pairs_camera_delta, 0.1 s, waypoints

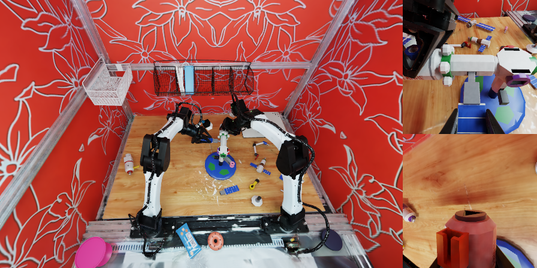R 133 -23 942, -43 24 87, 87 39 32, 48. L 42 29 893, 86 40 30, -12 75 -65, 31. Camera 863, 1 -64 -77

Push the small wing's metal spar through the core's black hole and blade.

R: position x=+0 y=-6 z=+4 rotation rx=+1.5 ry=+0.1 rz=+0.5 grip=-44 | L: position x=+17 y=+0 z=-2 rotation rx=+2.6 ry=-0.2 rz=+1.5 grip=-31
